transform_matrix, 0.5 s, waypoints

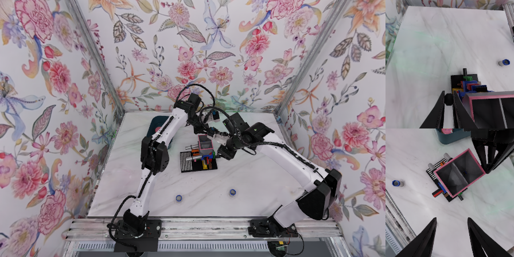R 286 -72 223, 29 31 -90, 85 -51 9, 55. L 430 -21 182, 2 -64 -77, -100 -5 2, 16. Camera -124 71 882, 63 -1 -77, 0 -100 1
right matrix: 0.432 0.855 0.288 0.286 0.800 -0.511 0.315 -0.072 0.416 0.095 -0.904 0.223; gripper: 0.055
left matrix: 0.049 -0.999 0.018 0.430 -0.765 -0.049 -0.643 -0.021 0.643 0.017 -0.766 0.182; gripper: 0.016

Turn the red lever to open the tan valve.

right matrix: 0.433 0.854 0.288 0.286 0.800 -0.511 0.313 -0.072 0.415 0.095 -0.905 0.223
left matrix: 0.057 -0.998 0.003 0.434 -0.759 -0.045 -0.649 -0.034 0.648 0.034 -0.761 0.164; gripper: 0.014
